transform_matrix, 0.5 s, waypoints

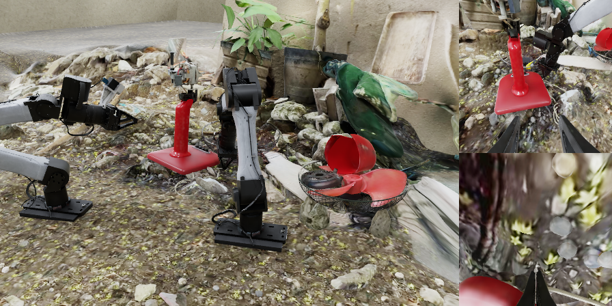R 375 -141 15, 12 14 -98, -94 -30 -16, 3. L 168 113 251, 71 -63 -31, -66 -75 2, 46. Camera -841 -418 622, 89 19 -41, 21 -98 0
right matrix: 0.322 -0.939 0.124 0.375 -0.942 -0.304 0.140 -0.141 -0.094 -0.162 -0.982 0.015; gripper: 0.003
left matrix: 0.243 -0.662 0.709 0.168 -0.195 -0.749 -0.633 0.113 0.950 0.016 -0.311 0.251; gripper: 0.046

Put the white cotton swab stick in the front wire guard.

right matrix: 0.370 -0.913 0.170 0.370 -0.923 -0.341 0.179 -0.172 -0.106 -0.223 -0.969 0.083; gripper: 0.000
